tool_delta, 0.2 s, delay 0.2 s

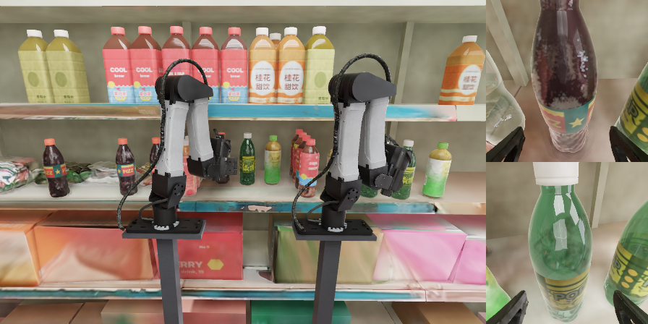R 459 286 861, 28 17 95, 96 0 -28, 86. L -86 297 997, -2 20 98, 100 3 1, 86. Camera 391, 0 28 96, 100 0 0

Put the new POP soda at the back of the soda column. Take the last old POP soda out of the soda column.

R508570472484502503501 L511562450489504500499
